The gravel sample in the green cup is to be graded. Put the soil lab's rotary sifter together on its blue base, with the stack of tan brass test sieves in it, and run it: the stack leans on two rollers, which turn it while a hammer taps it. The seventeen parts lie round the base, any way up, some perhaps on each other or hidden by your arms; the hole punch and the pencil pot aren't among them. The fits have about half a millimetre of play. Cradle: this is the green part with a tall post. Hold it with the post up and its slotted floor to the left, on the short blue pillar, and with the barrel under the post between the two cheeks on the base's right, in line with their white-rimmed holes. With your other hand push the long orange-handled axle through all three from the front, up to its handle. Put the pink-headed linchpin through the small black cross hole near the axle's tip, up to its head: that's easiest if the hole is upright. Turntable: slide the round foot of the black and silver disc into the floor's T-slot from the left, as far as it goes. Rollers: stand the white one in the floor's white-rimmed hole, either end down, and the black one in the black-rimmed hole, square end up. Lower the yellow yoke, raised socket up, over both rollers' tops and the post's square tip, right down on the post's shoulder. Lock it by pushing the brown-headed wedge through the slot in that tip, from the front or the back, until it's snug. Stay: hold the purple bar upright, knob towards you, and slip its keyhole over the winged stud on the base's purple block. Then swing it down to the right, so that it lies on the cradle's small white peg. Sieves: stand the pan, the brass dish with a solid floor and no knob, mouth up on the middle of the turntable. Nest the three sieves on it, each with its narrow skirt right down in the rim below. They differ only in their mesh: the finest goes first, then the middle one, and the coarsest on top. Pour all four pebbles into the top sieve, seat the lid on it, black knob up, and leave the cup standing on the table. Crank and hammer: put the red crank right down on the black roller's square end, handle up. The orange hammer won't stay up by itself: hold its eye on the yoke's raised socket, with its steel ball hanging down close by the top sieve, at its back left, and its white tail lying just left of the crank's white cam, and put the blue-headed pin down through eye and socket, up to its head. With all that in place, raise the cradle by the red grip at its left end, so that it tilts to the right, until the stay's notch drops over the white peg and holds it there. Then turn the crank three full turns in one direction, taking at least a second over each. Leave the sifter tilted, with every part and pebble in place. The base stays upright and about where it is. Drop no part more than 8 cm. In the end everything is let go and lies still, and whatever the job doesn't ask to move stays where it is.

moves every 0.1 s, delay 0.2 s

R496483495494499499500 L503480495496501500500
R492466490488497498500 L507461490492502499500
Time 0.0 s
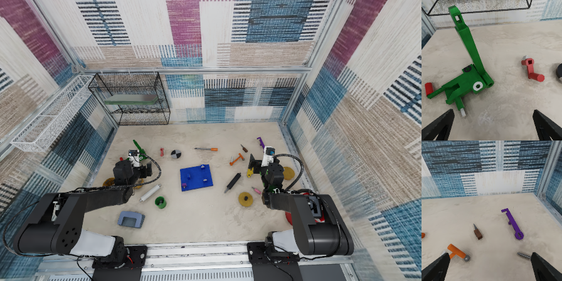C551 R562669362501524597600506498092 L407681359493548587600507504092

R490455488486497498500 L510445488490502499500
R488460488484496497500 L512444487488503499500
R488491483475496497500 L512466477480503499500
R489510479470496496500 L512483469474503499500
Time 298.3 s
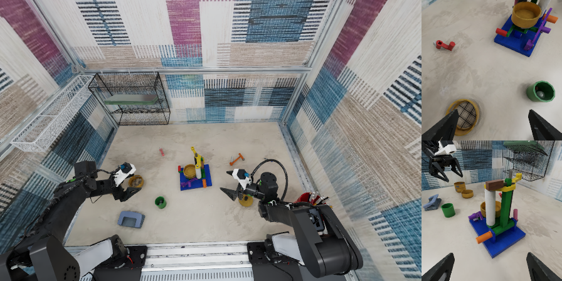C551 R513667327410515540541502591081 L412668324553568550567503425081

L476491492506487496500
L475491493507486497500
L471492494508484497500
L462495494508479497500
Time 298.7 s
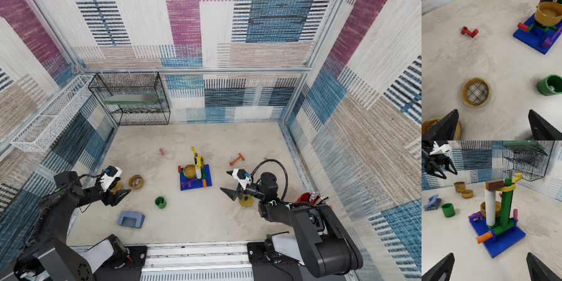C551 R513667327410515540541502591081 L403667321546566559577502437081

L460497497510478498500
L462501500510479499500
L461503503511478499500
L464508505511478500500
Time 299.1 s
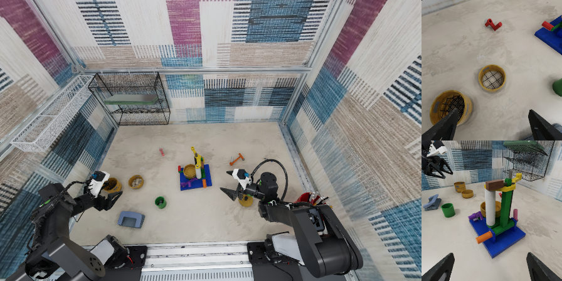C551 R513667327410515540541502591081 L392669318533563570590502456081

L465511507511478500500
L470511508511481501500
L471509510510483502500
L473508511510485503500
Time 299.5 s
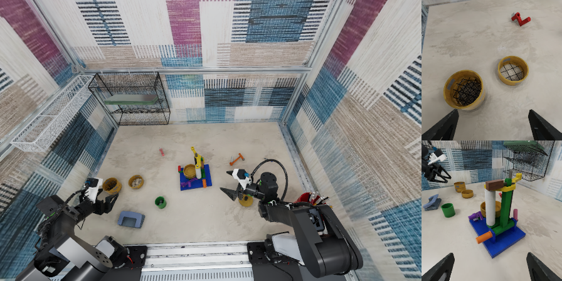C551 R513667327410515540541502591081 L384677316518559579597500477081

L475507511508486503500
L478500510507489504500
L479496510507491505500
L480496509507492506500
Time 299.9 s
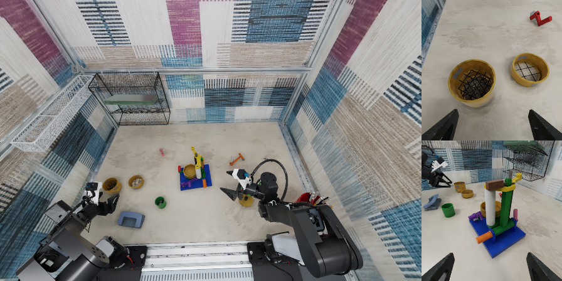C551 R513667327410515540541502591081 L380685317508555583600498492081

L484498508506493505500
L487499506504494504500
L488497506504495504500
L489498505504496503500
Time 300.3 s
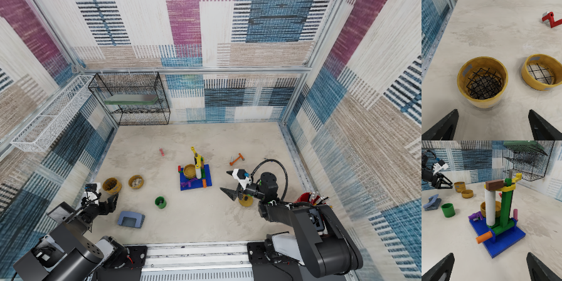C551 R513667327410515540541502591081 L377687318503553585600499497081

L491500504503496502500
L492500504503496502500
L492497505503497503500
L492494505503498503500
